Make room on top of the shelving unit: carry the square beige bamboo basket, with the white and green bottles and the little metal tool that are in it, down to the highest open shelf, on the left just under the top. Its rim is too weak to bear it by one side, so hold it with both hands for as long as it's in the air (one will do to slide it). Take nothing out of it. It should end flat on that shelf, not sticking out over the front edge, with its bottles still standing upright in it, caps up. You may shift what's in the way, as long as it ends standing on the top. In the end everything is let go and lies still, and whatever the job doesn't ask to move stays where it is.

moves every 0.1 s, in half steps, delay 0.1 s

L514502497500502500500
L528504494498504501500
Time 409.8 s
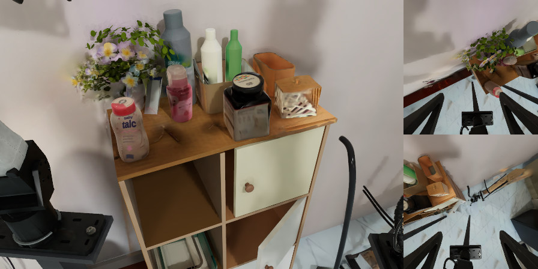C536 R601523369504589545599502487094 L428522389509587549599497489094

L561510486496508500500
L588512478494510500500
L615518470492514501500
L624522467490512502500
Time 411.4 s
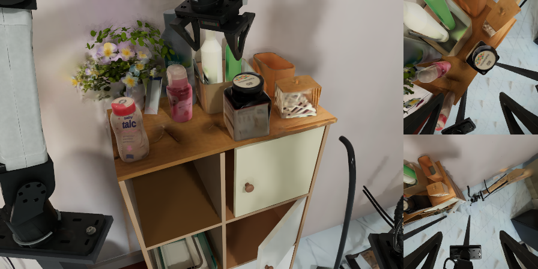C536 R601523369504589545599502487094 L507551385517597520580499440094

L562522511498520501500
L543512505498516501500
L524504502500510500500
L512500498498506501500
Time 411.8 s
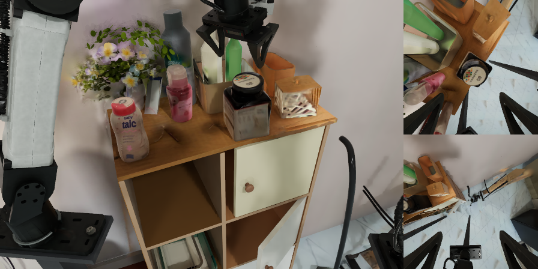C536 R601523369504589545599502487094 L516556388518597518575499434094

L507500495
L505500496
L504502494
L502502495
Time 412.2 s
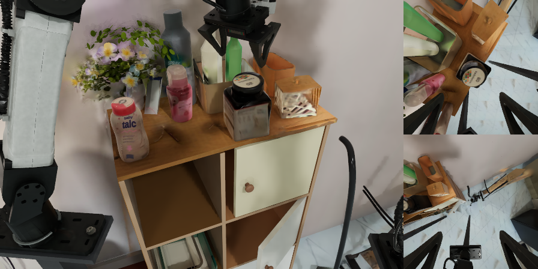C536 R601523369504589545599502487094 L517555388518597519574499433094

L502502495
L501502497
hold
hold
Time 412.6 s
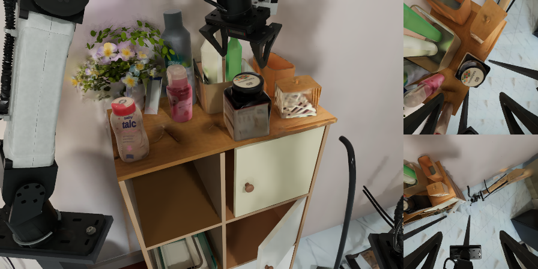C536 R601523369504589545599502487094 L518555387518597518573499432094

hold
hold
L503510503
L504520505
L510542509
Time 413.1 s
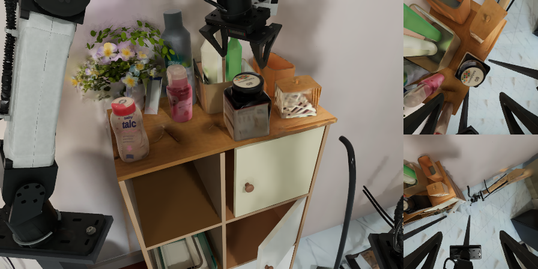C536 R601523369504589545599502487094 L518556387518597517573499432094

L513566512
L514578516
L518580519
L518566519
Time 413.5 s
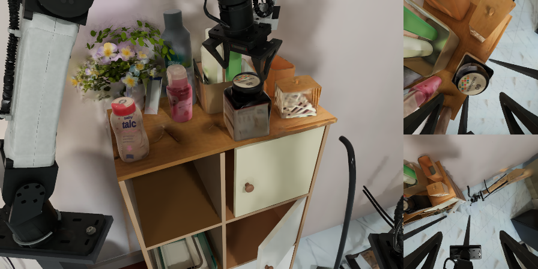C536 R601523369504589545599502487094 L519564388516597516573499432094

L517552517
L512536515502500495495
L509528512503500497495
L505520507501500497489
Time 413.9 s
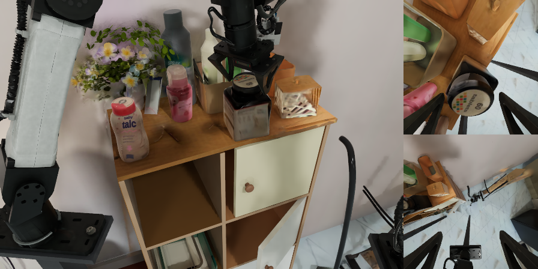C536 R601523369504589545599502487094 L521571389517597516573499431092

L501518504502500499489
L497516503500500500489
L496516501500500500489
L494512502500498500489
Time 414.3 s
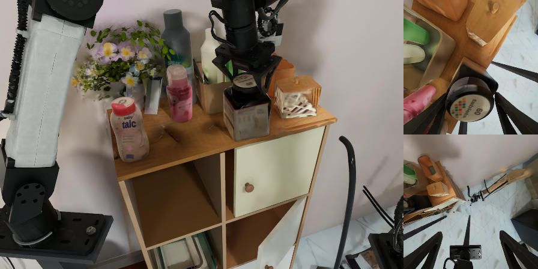C536 R601523369504589545599502487094 L522572390518597517572498431076

L496512501500498500489
L497508497498500501489
L497504497496500501489
L497496497496500501495
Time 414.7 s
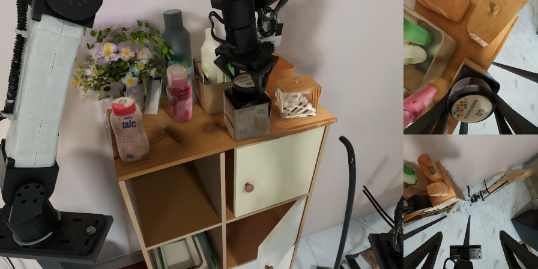C536 R601523369504589545599502487094 L522572391518597518572499431067

L499488496496500501495
L499480496496500501495
L497474497497500499505
L497474497
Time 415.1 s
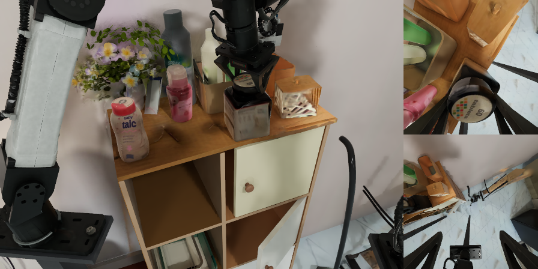C536 R601523369504589545599502487094 L522572390518597517572499431067

L497472499
L497472499
L498472501
L499472503
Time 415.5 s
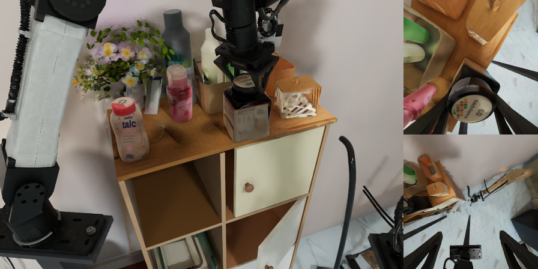C536 R601523369504589545599502487094 L521572390517597516572499431067

L499472503
L499472503
L502472506
L505474509505498496500
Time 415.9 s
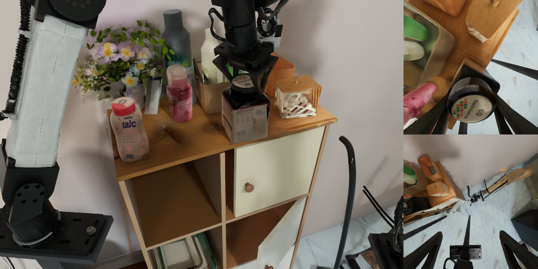C536 R601523369504589545599502487094 L521572389516598515572499431067

L505478509505498496500
L503484507
L500494504
L499496503
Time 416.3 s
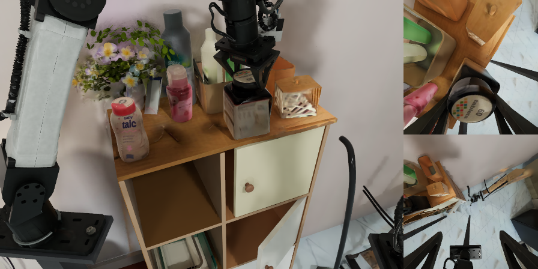C536 R601523369504589545599502487094 L521569390517597516572498431067

L499496503
L501496502
L501496502
L501496502
L501496502
L501496502
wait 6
R490506508500498500495 L491496499
R480512516498498501495 L484496497
R450530538496494501489 L463494492
R427542557495492504489 L441500486
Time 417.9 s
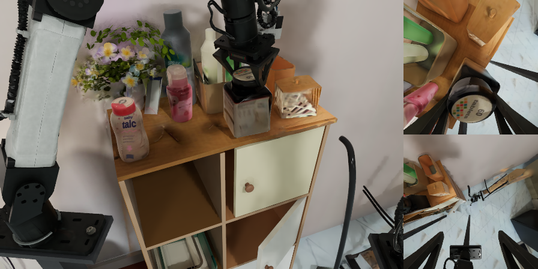C536 R599524370503590544599502489088 L521568390519597517573498431067

R407558577495490504489 L418506479
R402564588495494504489 L408508477
R398564593497496503489 L405508475498506501500
R398562598497496503489 L410510476500508500500
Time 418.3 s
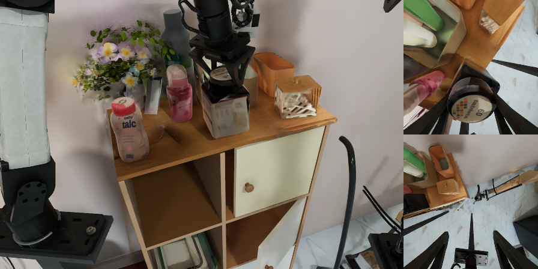C536 R583533380497592539600504500071 L507566387517597518575499434067

R396562599499496503489 L416512476500508500500
R393560597499496503489 L423518475498510501500
R390550601501494504489 L431520476496510500500
R387542604504494505489 L436522477496510500500
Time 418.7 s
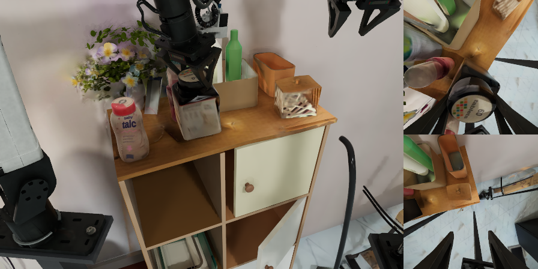C536 R565547393494595531600504506055 L492564384517597519575500434067

R386544602503492503489 L446526480496510500500
R385548598501492502489 L454528479496510501500
R392548589499492503489 L468536482496510501500
R400546582498492501489 L477542485494510500500
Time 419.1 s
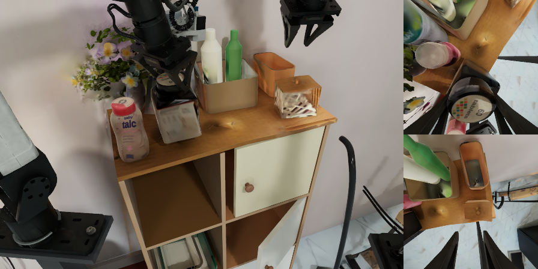C536 R549555407491595529599506512040 L482564382517596520575500434067

R424536558498494501493 L489544489494508500500
R440528539496494500500 L499544492494508500500
R463516516 L505540492496508500500
R476508509 L505538492496508500500
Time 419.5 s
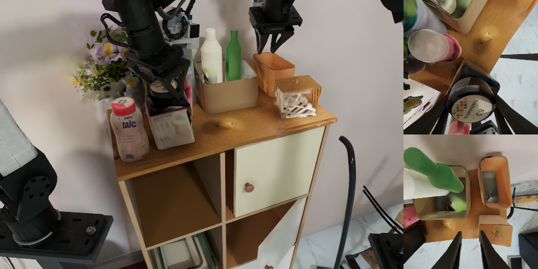C536 R534563420489595528598506517030 L479568382517597519575500433067

R487506499 L505536492496506500500
R490504495 L505532490496506500500
R492506495 L505528490494506500500
R490504495 L503526490494506500500
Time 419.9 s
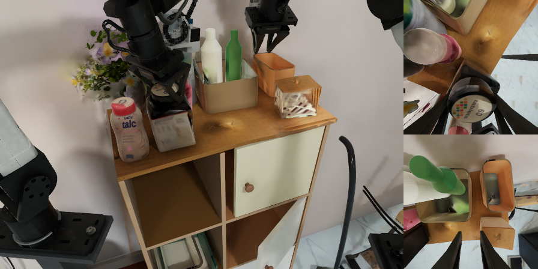C536 R533564421489595528598506517030 L479570382518596520574500433067

R490506497 L503524490494506500500
R490504497 L502526489494506500500
R492506496 L502526489494506500500
R497504497 L502522489494506500500
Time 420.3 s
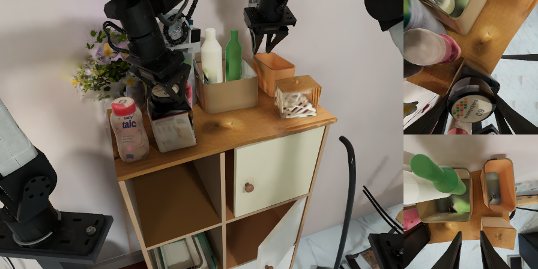C536 R532564421489596527598506517030 L479570382518596520574500433067

L502514493496504501500
L504510499
L502508499
L501508497
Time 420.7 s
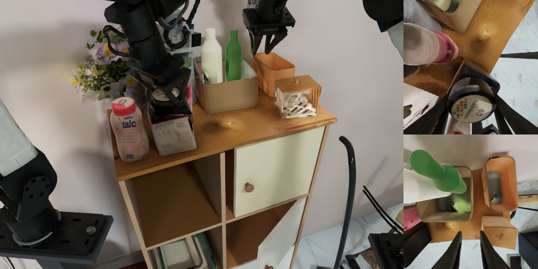C536 R532564420489596526598506517030 L479572381519596518573499431067

L499508496
L499506496
L499506498
L499506498
L497506499
L497506499
L497506499
L497506497
L497506497
R500510504 L497504497496500501514
R499520509 L497504497496500501507
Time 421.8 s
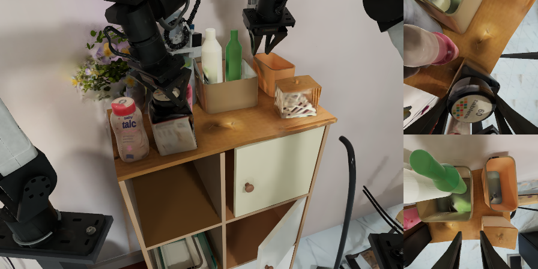C536 R532564420489596526598506517030 L480572381519596519573499431069

R496544517 L496502495497500503522
R495564521501502502500 L495498491495500504516
R496580523 L491486488495500504510
R496582525 L489470489
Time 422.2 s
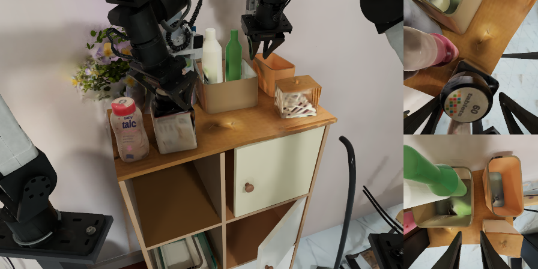C536 R531570422489596527598506517030 L480573382519597518572499431093

R495570527 L493446488497492499500
R496560525 L501422491501488497500
R497548520 L513416495504476492500
R499540515 L518420496504464492500
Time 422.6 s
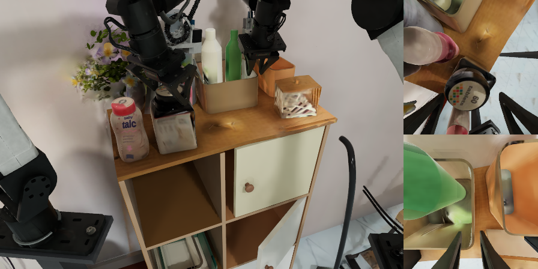C536 R529580425489596526598506517030 L480568381518597517574498433093

R502532510503500501495 L519440493502452493500
R504526505500500500495 L519450493502444493500
R505520502500500500494 L520466497502440493495
R505516502 L519476499504436492495
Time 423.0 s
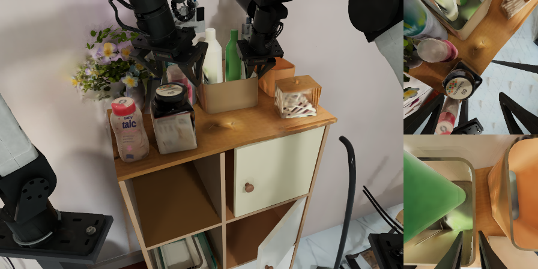C536 R529584426489595528598507517025 L485560380519596520585494447092

R506516500 L518484502504434492489
R507516497 L518484504505434492489
R507516497497500499495 L522486509509432490489
R507514497497500499495 L525488510511432489489
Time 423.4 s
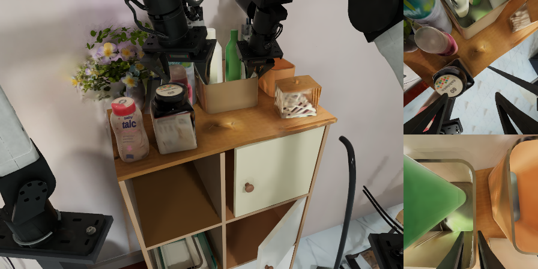C536 R529584427488595528598507517021 L490561378515596524596492472078

R507512497497500499493 L526492512511432489489
R507512497 L526492514513432489489
R505510496497500499491 L525494514515434488489
R503508497498500501493 L523496515515438488489
